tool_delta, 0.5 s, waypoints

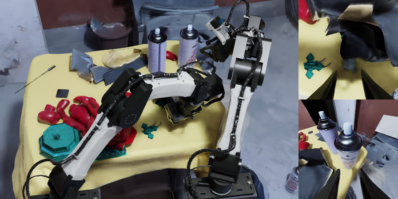R 204 1000 1111, -76 44 48, 55 2 84, 44. L 93 1092 875, -23 90 37, 86 1 50, 55. Camera 1125, 0 76 65, 100 0 0

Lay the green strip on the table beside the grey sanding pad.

R500500500500500500501 L495498523501499500501
